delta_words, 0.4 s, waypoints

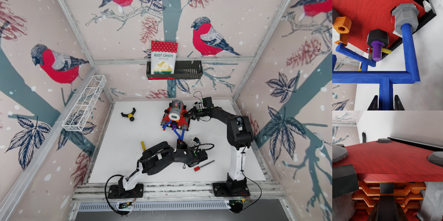R 134 778 600, -84 49 22, 48 87 -12, 18. L 74 827 412, -32 29 90, 47 88 -11, 18. Camera 897, -2 77 64, 100 2 0

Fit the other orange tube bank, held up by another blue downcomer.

R close 14 L right 4 away 14 tipaway 0 close 15
